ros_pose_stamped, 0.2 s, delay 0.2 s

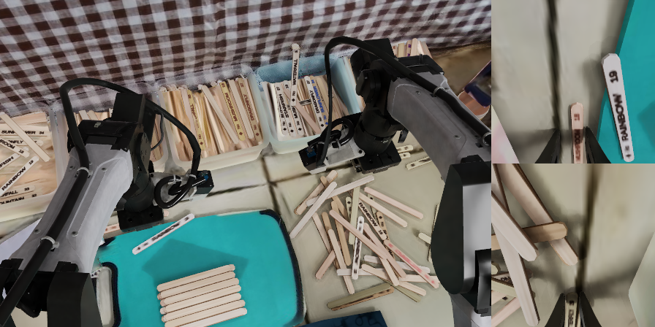R 452 -270 13, 0 2 -100, 100 7 0, 12. L 443 101 13, 1 0 -100, -100 -4 -1, 23. Camera 147 6 758, 42 -10 -90, -22 -97 1
right_pose: {position: {x: 0.4520, y: -0.2698, z: 0.0133}, orientation: {x: -0.682, y: -0.731, z: -0.005, w: 0.006}}
right_gripper: {position: 0.0121}
left_pose: {position: {x: 0.4428, y: 0.1011, z: 0.0135}, orientation: {x: -0.722, y: 0.692, z: -0.001, w: 0.004}}
left_gripper: {position: 0.0226}

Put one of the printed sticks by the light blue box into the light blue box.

right_pose: {position: {x: 0.4530, y: -0.2785, z: 0.0092}, orientation: {x: -0.687, y: -0.726, z: 0.000, w: 0.003}}
right_gripper: {position: 0.0039}
left_pose: {position: {x: 0.4434, y: 0.1010, z: 0.0103}, orientation: {x: -0.722, y: 0.692, z: 0.006, w: 0.000}}
left_gripper: {position: 0.0115}
